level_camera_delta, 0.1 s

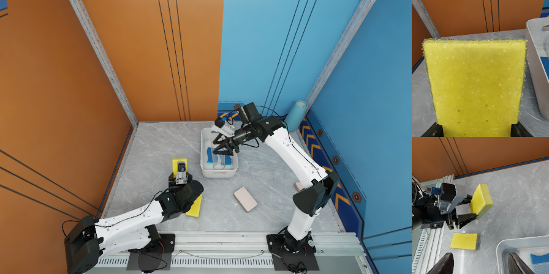R 33 564 411, -85 52 -7, 4 20 98, 55. L -131 715 369, -21 34 92, 97 18 16, 55. Camera 881, -1 77 64, 100 1 0

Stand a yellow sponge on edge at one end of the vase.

R500500500500500500499 L538459512522518510496
